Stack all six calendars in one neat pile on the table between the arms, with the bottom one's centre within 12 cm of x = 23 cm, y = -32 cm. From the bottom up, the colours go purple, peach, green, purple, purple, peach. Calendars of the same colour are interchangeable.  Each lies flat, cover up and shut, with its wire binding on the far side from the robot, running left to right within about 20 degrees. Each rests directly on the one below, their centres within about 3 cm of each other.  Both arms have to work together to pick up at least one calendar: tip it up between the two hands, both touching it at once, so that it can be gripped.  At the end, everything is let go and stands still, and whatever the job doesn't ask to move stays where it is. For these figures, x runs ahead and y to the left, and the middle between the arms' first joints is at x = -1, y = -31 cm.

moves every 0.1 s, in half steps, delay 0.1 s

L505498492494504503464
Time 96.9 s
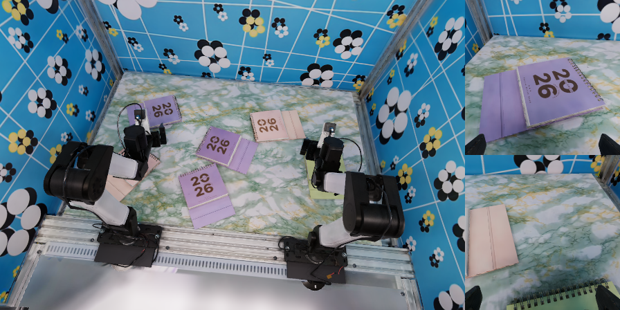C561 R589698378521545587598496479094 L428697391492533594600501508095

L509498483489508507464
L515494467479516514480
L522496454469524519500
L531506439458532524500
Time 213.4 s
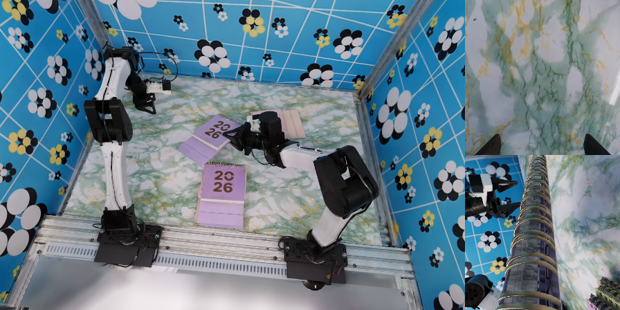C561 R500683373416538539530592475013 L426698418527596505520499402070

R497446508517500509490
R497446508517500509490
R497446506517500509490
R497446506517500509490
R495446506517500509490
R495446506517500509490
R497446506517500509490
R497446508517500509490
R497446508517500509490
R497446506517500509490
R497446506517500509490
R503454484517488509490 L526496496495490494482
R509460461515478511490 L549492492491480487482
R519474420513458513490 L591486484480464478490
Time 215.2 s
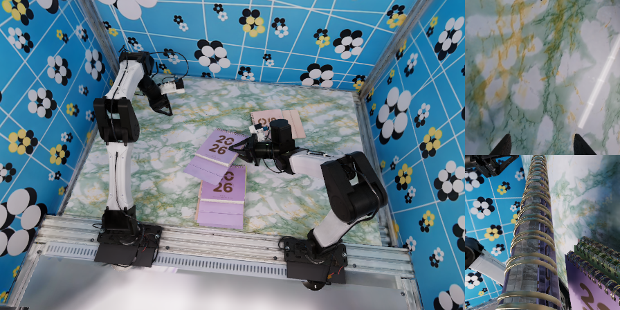C561 R506686358407534516531593482013 L445701413541591495540478411053

R524500363503430516490 L670440493476420454500
R522498386501444514490 L661440502478422454500
R520494406499454512490 L655446507480424454500
R507504441501468512490 L648456511480428456500
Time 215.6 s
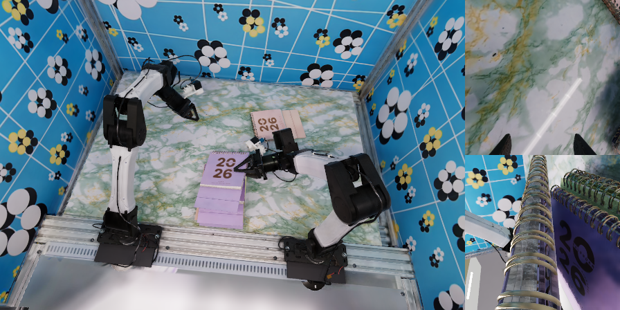C561 R510689340406532487533594492013 L471701405558581495561453436053

R495522466497476512490 L642460512482432457500
R494528478495484510490 L640458518484434457500
R495522486495490510490 L638454522488436457500
R495510488494496497518 L638452522488436457500
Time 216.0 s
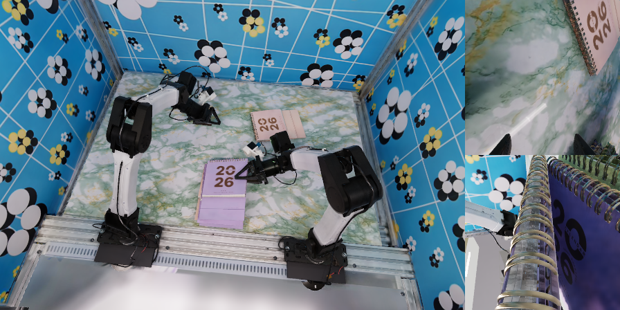C561 R511693336407528478529596499013 L492704400569572502569435467053

R493504489491498487518 L636450522490434455500
R493504489487498471531 L629448525492436457500
R493500491486500459517 L619446530494436458500
R503504492488500449508 L596442540499444464500
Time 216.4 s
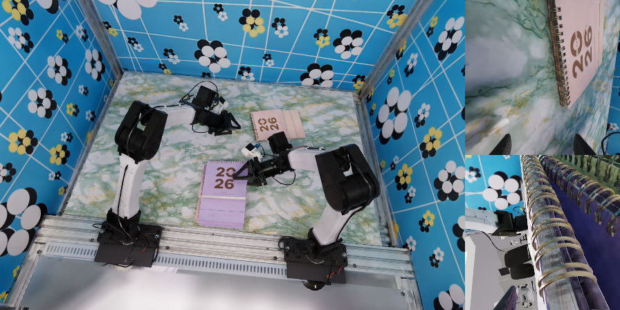C561 R510695336409533476535594498041 L512708395577563511564423496053

R517512486487502445500 L574450542501450470500
R532518481485502445500 L541460539506464477500
R544520478485502447500 L517478533507474485500
R556510475489500461500 L502488528507482491500
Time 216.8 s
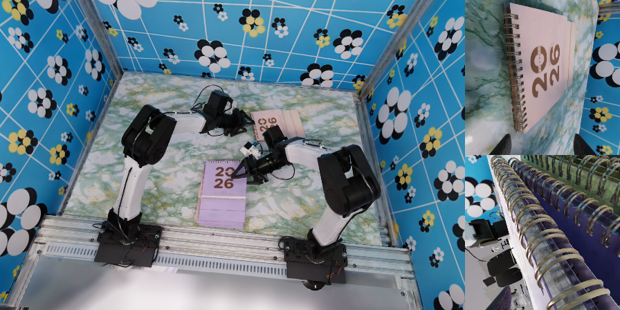C561 R511696337418552476554584496046 L525702397581554523553416509053

R566506472491500471500 L498492524508486495500
R579484467490498479500 L498492520508488497500
R587464466491498485500 L498492518510490497500
R588468496502498482461 L498492518510490497500
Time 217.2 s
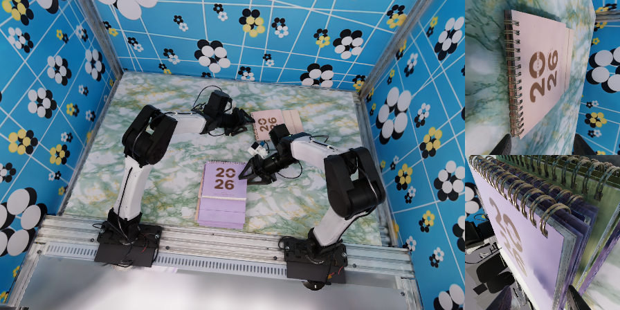C561 R521696336424561477564577494045 L525702398581553525552415512053

R585478531514496477461 L497492516510492497500
R596498570527496468481 L497492516510492499500
R610516591533496459500 L497492516510492499500
R621530602536498453500 L497492516510492499500
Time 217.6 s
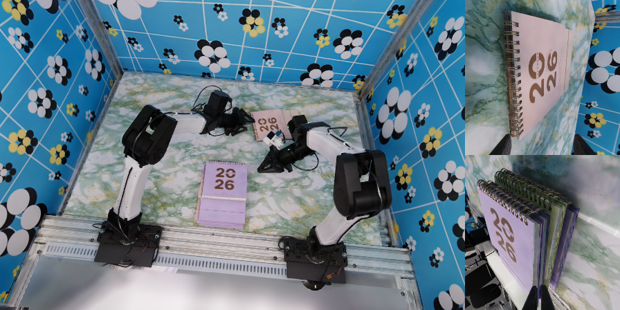C561 R532693346429569488570572503004 L525702398581553525552415511053

R626536606536498451500 L497492516510492499500
R624534612540498450500 L497492516510492499500
R625532620542498452500 L497492516510492499500
R623532626544498452500 L499492512508494497500
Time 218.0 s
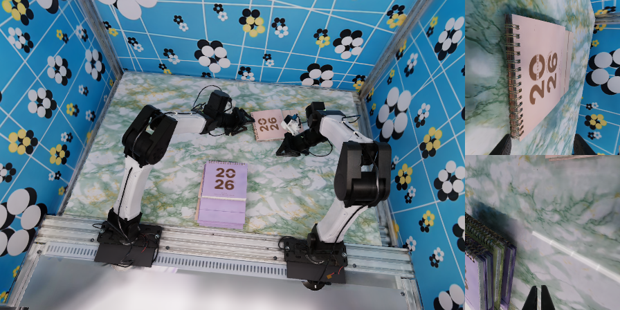C561 R551697365445583506583553515004 L525702399581553527552415511053

R624530630546498452500 L501492510506496497500
R624528634548500452500 L501492506
R624526638548500452500 L500492504
R618520632546502456500 L500494502
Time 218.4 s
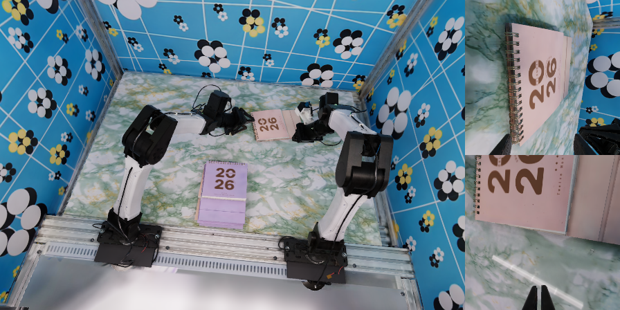C561 R569703385464589528592530524004 L525702400580552529551415510053

R609516625545502458500 L500494502
R585510599535502465500 L500496502
R567504583528500472500 L500494502
R541500555518500480500 L500494502
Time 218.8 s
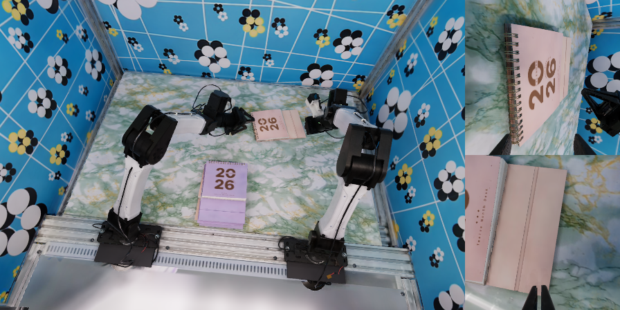C561 R584707401480586546596508527004 L525702400580552529551415510053

R525498532511500489500 L500494502
R515498515503502494500 L500496502
R511502507 L500496502
R508504503 L500496502
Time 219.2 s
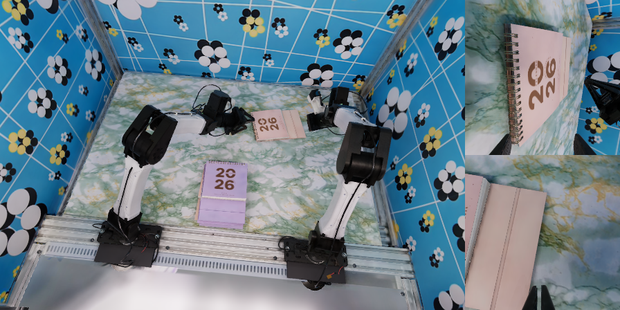C561 R587706406483584552596501529004 L525702400580552529551415510053

R508504503 L500496502
R508504503 L500496500
R508504503
R508504503
R508504501
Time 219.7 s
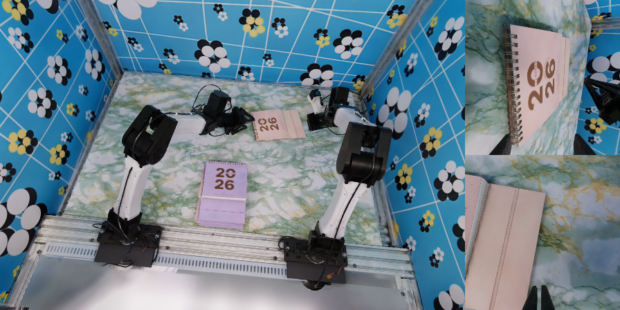C561 R587706407484584553596500528004 L525702400580552530551415510053

R506504499 L500496500
R504504496 L500496500
R502504496 L500496500
R500504496 L500496500
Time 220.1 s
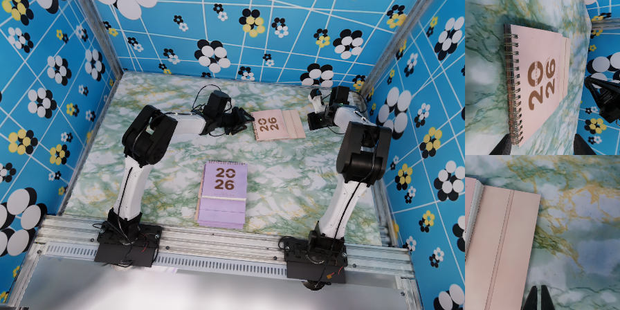C561 R588706407485584553596499528004 L525702400580551530551415510053

R500504496 L500496500
R500504496 L500496502
R500504496 L500496502
R499504494 L502496500
R499506494 L500496500
R497504494 L500496502
R499504494 L502496500
R499504494 L500496500
R499504494 L500494502
R499504494 L502496500
R497504494 L502496500
R500526500 L504518500
R503548506498498500500 L508540497502498500500
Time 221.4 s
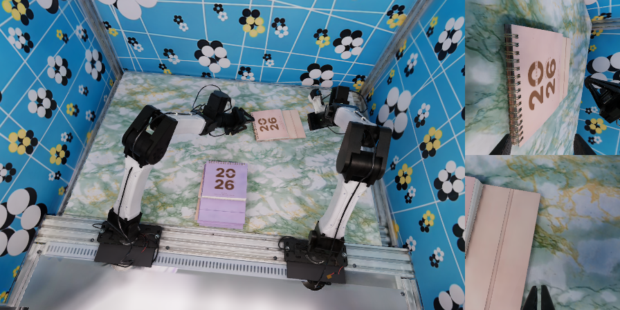C561 R588707407485584552596500528004 L525702400580551530551414510053

R503556506 L508560497
R503552506 L508580499
R498534504 L509578493494498505500
R496528504 L513562489494500505500
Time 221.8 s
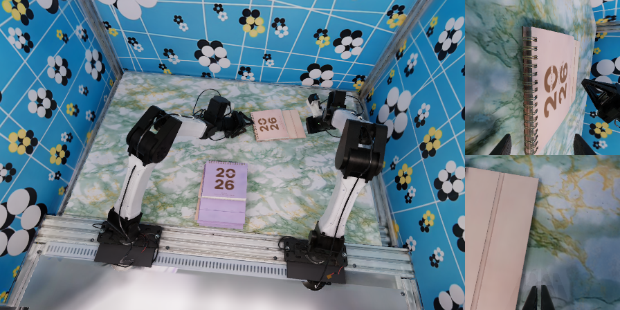C561 R588714407485585550596501528004 L525710400580551531551414510053

R494532499 L519542486494502505500
R491540493500498500500 L523546484491502507500
R483540483494498503500 L533542483491504507500
R476536482492498503500 L541540482490504505500
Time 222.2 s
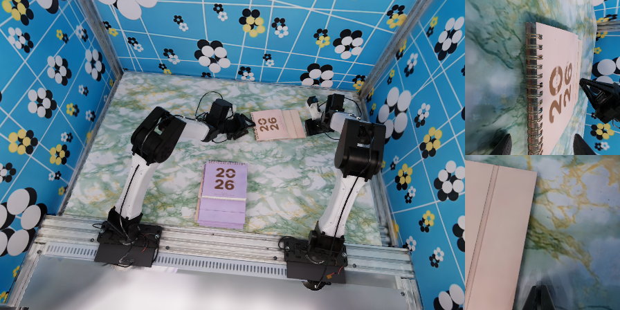C561 R588717408485585551596500528004 L528711400581549532549413509052

R466538475490496505500 L547532484490506505500
R455540472489494507500 L547524486492508503500
R445542467487490511500 L545514490494508501500
R438542461483490514500 L543506492496508496500
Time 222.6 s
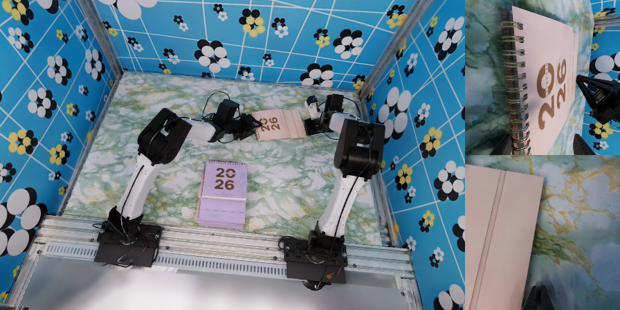C561 R587717409485584553596499528004 L534711400582548530548413507052

R434546454479488516500 L545486492501508486500
R425550446476486520500 L553464489506510475500
R425550446476486520500 L551426486509510463500
R429550446476486520500 L547388486512510453500
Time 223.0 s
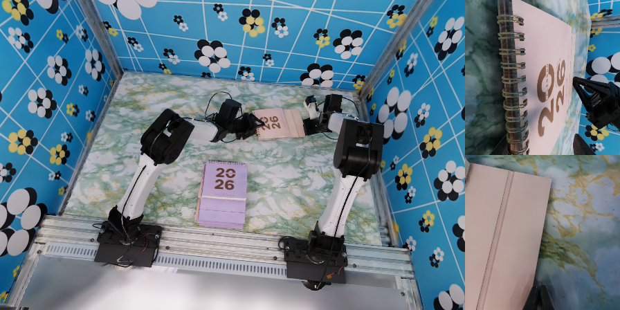C561 R586717409485583553596499529003 L537711401584545530545411509052

R440546453479490516500 L545394490511496459500
R452542458481492514500 L543414490507480469500
R461538461483494510500 L540424495506460481500
R467534465485496507500 L536426499507444487500
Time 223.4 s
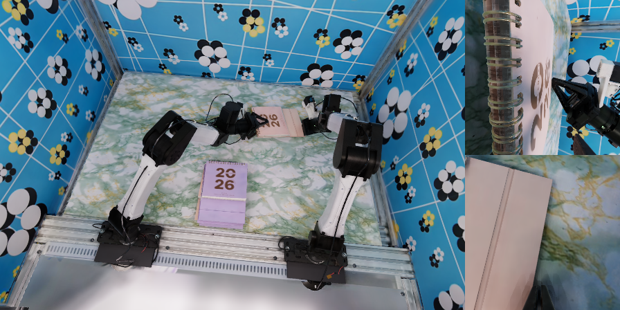C561 R585717409483583553595501530003 L541707400586535536534407511052

R465534465485496507500 L523420514507428493500
R463532465487496507500 L510414527510418497500
R461532465487496507500 L495418539512408501500
R459532465487496507500 L486424543513402507500
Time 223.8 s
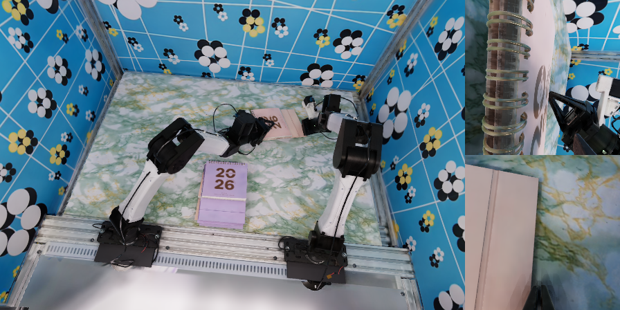C561 R585717409483583553595500530003 L547705397571538559532408521052

R457530466485496507500 L485420539515398509500
R451530462485494511500 L491416533517398509500
R444530461483492514500 L494432521517404513500
R446528460485492513500 L479474508512406523500
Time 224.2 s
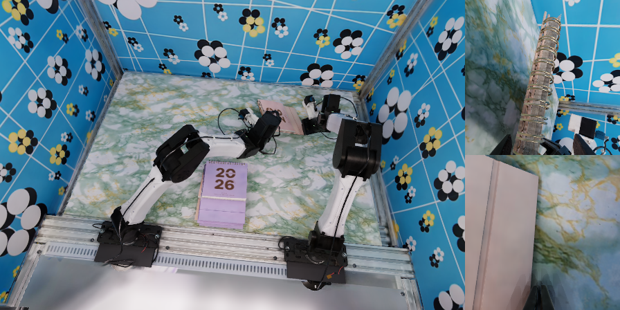C561 R585717410485583555596498529003 L551691402537533587523406526052

R448528460485492511500 L462516501502438528460
R449526462485492511500 L454536498494470529460
R457508466487494509500 L455538496492488525466
R450502458481492512500 L486506503498496496480
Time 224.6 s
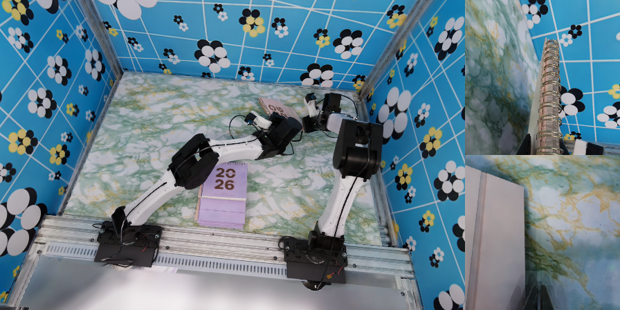C561 R587715412488580559596495527003 L549693402506533594532410530017

R472476458481496510500 L505468510502498482487
R493444462480498506500 L507460509502500482487
R507418465484498505500 L507434509503500466487
R520398472488498505500 L507408509506500449490
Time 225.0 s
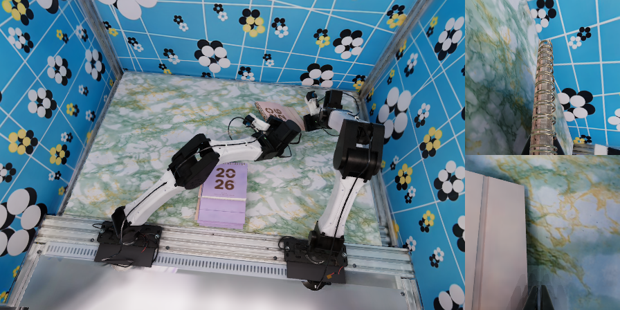C561 R587712411488583555596497527003 L548695401505535594532411532014

R525396482496496504500 L494400497506508451490
R531400489 L483390485507516459490
R515430487 L467380469507528465490
R497454484498494504500 L460376459507540467490
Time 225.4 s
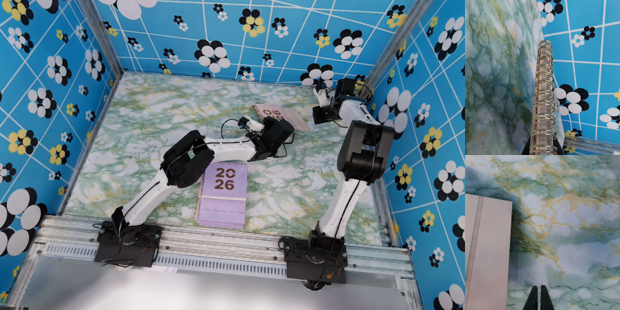C561 R593700410488585552597498526003 L544693398513538592523409534014

R485470485500494504500 L456378452508548471490
R483470491502494504500 L460376451508552471490
R486466497506496503500 L476384458510548473490
R488464499506496503500 L489396463510544475490
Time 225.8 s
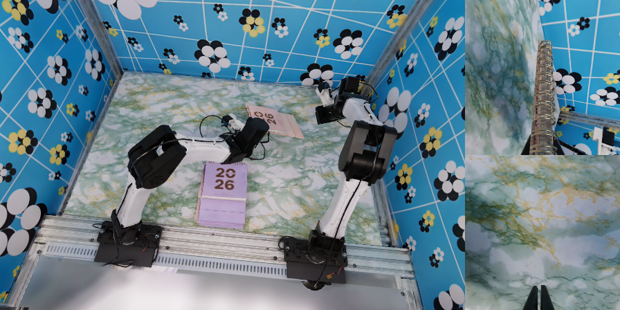C561 R594700408487586549597500526003 L531685390533540585524409534014

R488464501508496501500 L508414477510532479490
R488464501508496501500 L515432487511522483490
R488464501508496501500 L518440496511512485490
R488464501508496501500 L514444499511508487490
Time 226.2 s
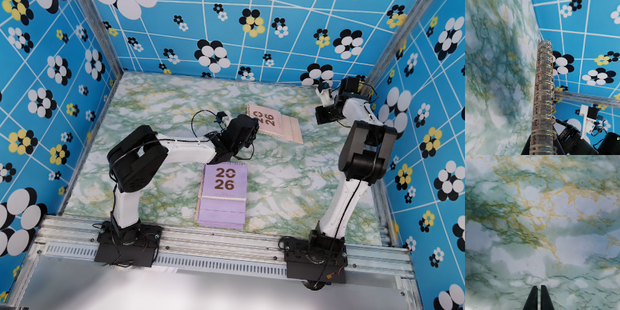C561 R594700408487586549597500526003 L529680386546539580524408531014

R488464501508496501500 L510442503511504487490
R488464501508496501500 L510440503511504487490
R488464501508496501500 L508440505511504487490
R490466501508496501500 L508440505511504487490
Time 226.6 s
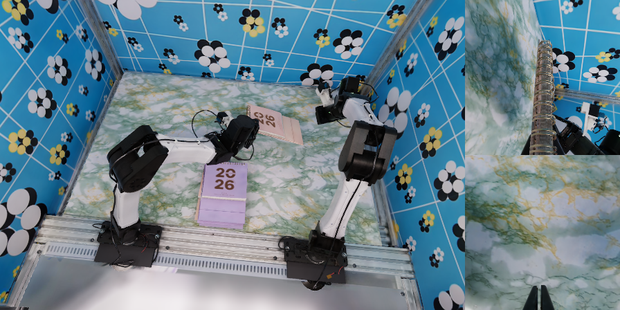C561 R594699408487586549596500526003 L530681385547539579524408531014

R490474501506496501500 L508440505511502487490
R492490499 L506440505511502487490
R494502499 L506440505511502487490
R496504498 L506440505511502487490
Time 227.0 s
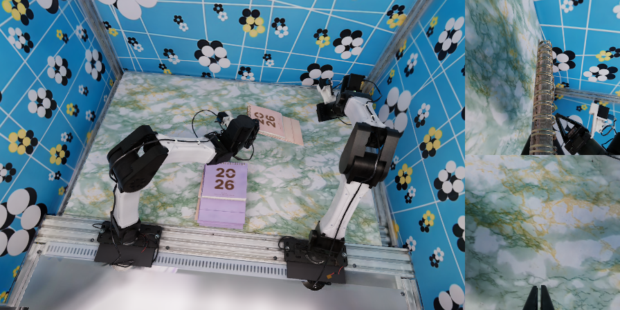C561 R593695409486584552596499527003 L530681385548539579524408531014

R496504498 L506440505511502487490
R496506498 L506440505511502487490
R496506498 L506442505511502487490
R496506498 L505450506509500487490
R496506498 L505468506505500492490
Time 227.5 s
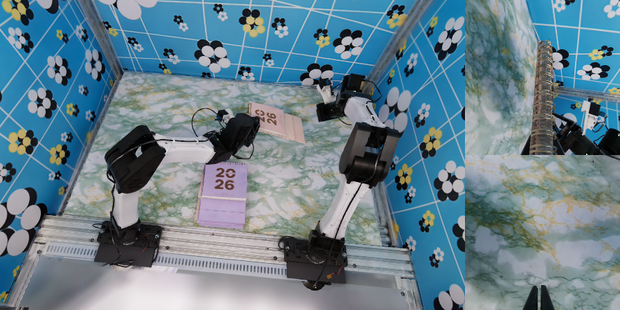C561 R593695409485584552596499528003 L530676385549535579522407528014

R496504498 L504484504
R496506498 L504490504
R496506498 L504492504
R496506498 L502490504
R496506498 L502490504
R496506498 L504490504
R498506498 L504490504
R498504498 L504492502
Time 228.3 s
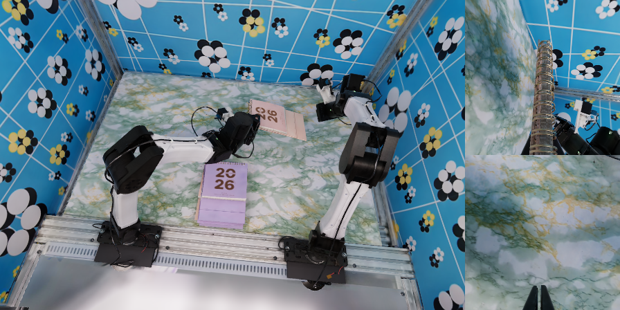C561 R593695409485584552596499528003 L530674385550534580520406527014

R500504498 L504492502
R500504498 L504490502
R500504498 L495496490500512498490
R500504498 L486500477500524496490
R500504498 L468508455497544494490
R500504498 L459510439495560492490
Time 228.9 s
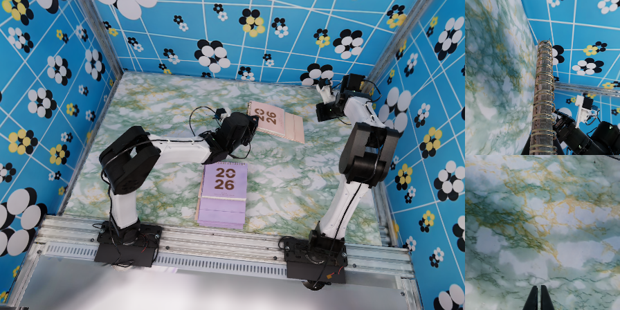C561 R592695409485584552596500528003 L528675383555534576521406527014

R500504498 L459510423495574490490
R500504498 L466508411497584488490
R500504498 L471510400497592488490
R500504498 L471512392495598488490
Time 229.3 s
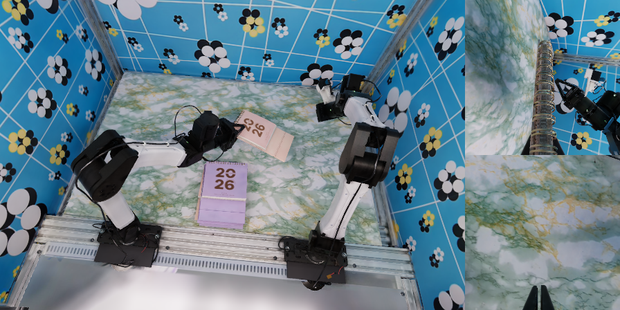C561 R592695409485584552596500528003 L515679375575536556526407525014

L466514385495602488490
L461518377493604487490
L457522371491604489490
L452530368487604491490
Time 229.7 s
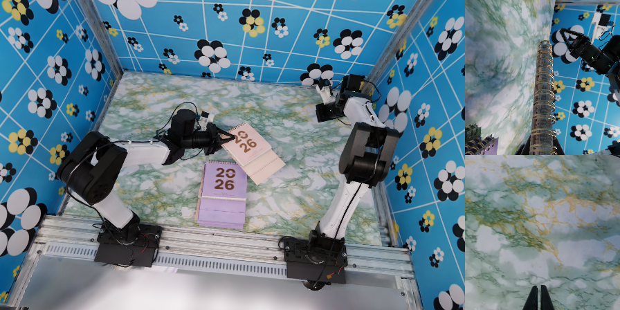C561 R592695408485584552596500528003 L506680365592532521529405514014

L455532377485592493490
L461526393483580493490
L468522412481564494490
L469524420478554496490
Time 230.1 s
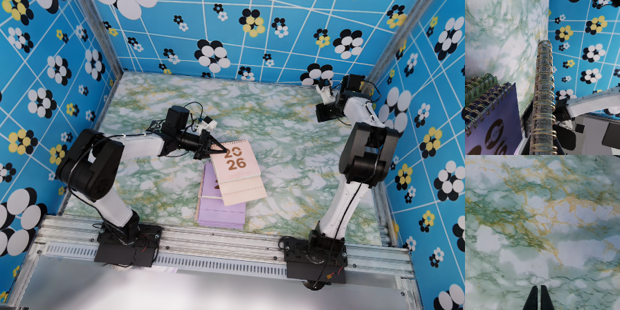C561 R592695408485584552596500528003 L499683353593531482531405497014

L467524425474544496490
L468520429472540496490
L468516433470534497490
L470508436468530497490
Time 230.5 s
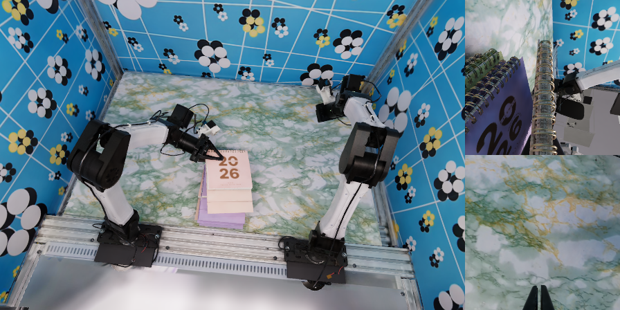C561 R592695408485584552596500528003 L496686348588533466531405490014

L481518443466524497490
L494530450466516497490
L499534460466508497490
L497536466468504501490
